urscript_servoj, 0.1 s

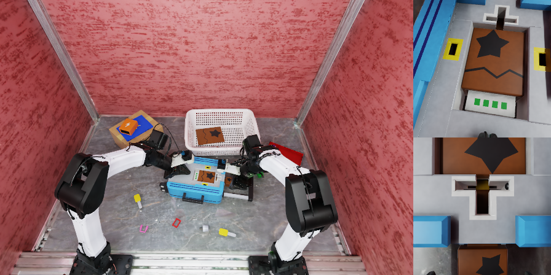R joints 13 97 63 -45 -25 -66, 306 -162 78, 8 45 -89, 99 -15 1, 57. L joints -23 109 69 -25 45 56, 334 29 94, 0 -77 -64, -100 1 -1, 0. Camera -135 -45 882, 64 -1 -77, 1 -100 1
servoj([0.2276, 1.6894, 1.0949, -0.7822, -0.4415, -1.1555]) # right
rq_move(95) # right
servoj([-0.4006, 1.8979, 1.2118, -0.4309, 0.7787, 0.9801]) # left
rq_move(255) # left

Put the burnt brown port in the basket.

servoj([0.2474, 1.7312, 1.0826, -0.7212, -0.4331, -1.1253]) # right
rq_move(93) # right
servoj([-0.3999, 1.9310, 1.1993, -0.4763, 0.7387, 0.9789]) # left
